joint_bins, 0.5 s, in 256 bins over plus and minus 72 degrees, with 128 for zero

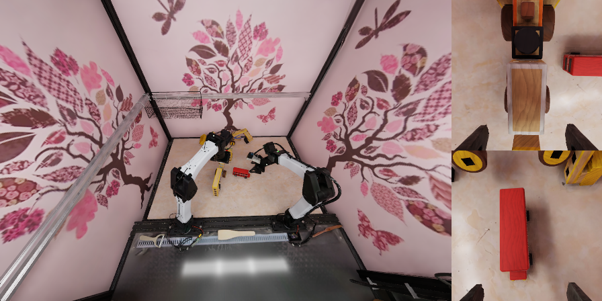R joints 15 95 66 -40 -32 -50, 332 -126 117, 18 60 -78, 95 -32 -3, 69. L joints -34 109 112 -81 -5 -20, 336 90 201, 22 -4 -98, -25 -97 -1, 64. Camera -140 80 871, 64 -3 -77, -4 -100 0

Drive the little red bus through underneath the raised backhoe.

106 143 74 223 81 136 192 128 128 128 128 128 128 176
